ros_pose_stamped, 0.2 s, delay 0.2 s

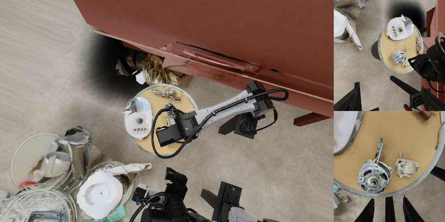R 316 -21 125, 11 -16 -98, -67 -74 4, 39. L 305 192 296, 41 -41 -82, -2 -90 44, 92. Camera 318 133 991, 8 -24 -97, -95 -32 0
right_pose: {position: {x: 0.3157, y: -0.0206, z: 0.1251}, orientation: {x: 0.929, y: -0.358, z: 0.081, w: 0.054}}
right_gripper: {position: 0.0391}
left_pose: {position: {x: 0.3054, y: 0.1922, z: 0.2964}, orientation: {x: 0.952, y: 0.036, z: 0.205, w: 0.223}}
left_gripper: {position: 0.0915}

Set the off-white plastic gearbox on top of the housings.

right_pose: {position: {x: 0.2990, y: -0.0442, z: 0.1269}, orientation: {x: 0.989, y: -0.129, z: 0.070, w: 0.017}}
right_gripper: {position: 0.0540}
left_pose: {position: {x: 0.3053, y: 0.1922, z: 0.2965}, orientation: {x: 0.952, y: 0.036, z: 0.205, w: 0.223}}
